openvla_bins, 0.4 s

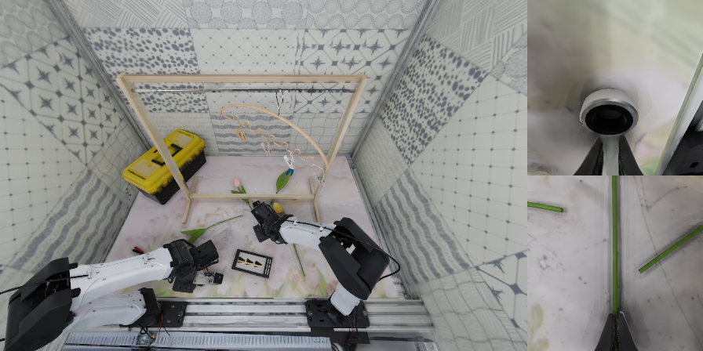R -2 229 816, -22 26 94, 88 -36 31, 3. L -267 379 695, -19 62 76, -9 76 -64, 16. Camera 794, 0 -63 -78

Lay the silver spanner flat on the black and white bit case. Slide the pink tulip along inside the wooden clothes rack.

122 120 128 128 133 134 0 129 106 102 129 129 127 0
